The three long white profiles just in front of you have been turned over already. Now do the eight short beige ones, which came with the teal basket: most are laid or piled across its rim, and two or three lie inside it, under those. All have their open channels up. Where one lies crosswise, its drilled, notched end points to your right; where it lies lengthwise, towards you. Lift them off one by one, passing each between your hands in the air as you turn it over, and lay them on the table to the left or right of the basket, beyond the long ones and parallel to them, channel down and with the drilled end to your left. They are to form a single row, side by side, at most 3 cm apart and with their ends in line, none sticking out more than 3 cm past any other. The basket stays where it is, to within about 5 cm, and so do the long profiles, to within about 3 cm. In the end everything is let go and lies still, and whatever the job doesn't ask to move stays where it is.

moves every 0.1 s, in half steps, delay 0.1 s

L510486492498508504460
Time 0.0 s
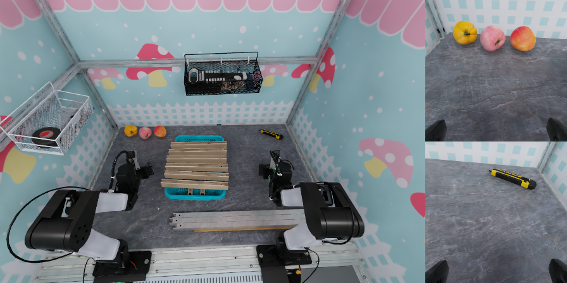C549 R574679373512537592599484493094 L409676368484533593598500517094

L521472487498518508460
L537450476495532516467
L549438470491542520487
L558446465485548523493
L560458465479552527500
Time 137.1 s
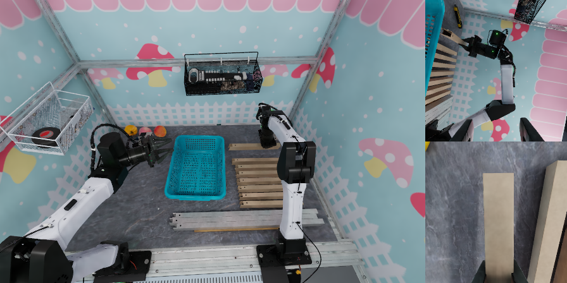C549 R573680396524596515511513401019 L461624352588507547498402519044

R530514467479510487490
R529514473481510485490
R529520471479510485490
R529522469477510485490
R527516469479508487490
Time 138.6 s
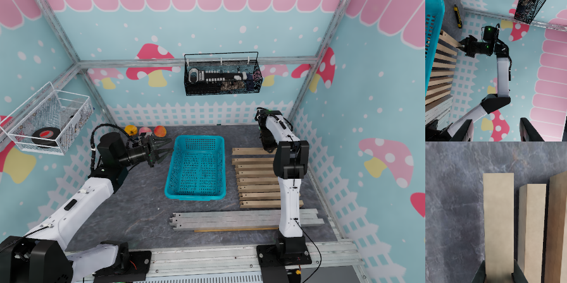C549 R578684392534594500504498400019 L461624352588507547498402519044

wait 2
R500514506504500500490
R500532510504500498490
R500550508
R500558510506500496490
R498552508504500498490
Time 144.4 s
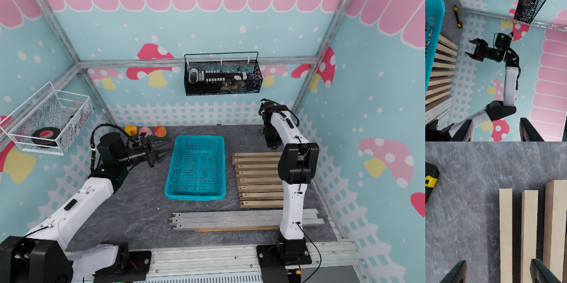C549 R579670393534593513504513401060 L461624352588507547498402519044

done
